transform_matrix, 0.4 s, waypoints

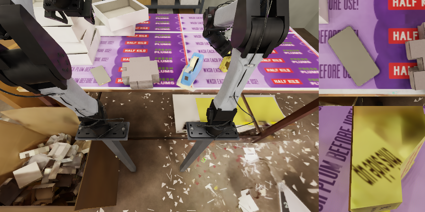R 387 -349 142, 27 -72 -63, -94 -34 -1, 67. L 277 276 327, 50 2 -87, 0 -100 -2, 92. Camera -244 -1 557, 57 -1 -82, 0 -100 1
right matrix: 0.204 -0.941 0.271 0.387 -0.599 -0.339 -0.725 -0.349 0.774 -0.015 -0.633 0.142; gripper: 0.067
left matrix: 0.868 0.002 0.497 0.277 -0.007 -1.000 0.016 0.276 0.497 -0.018 -0.868 0.327; gripper: 0.092

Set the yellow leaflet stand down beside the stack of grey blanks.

right matrix: 0.234 -0.937 0.258 0.399 -0.606 -0.348 -0.715 -0.389 0.760 0.012 -0.650 0.099; gripper: 0.066
left matrix: 0.868 0.002 0.497 0.277 -0.007 -1.000 0.016 0.276 0.497 -0.018 -0.867 0.327
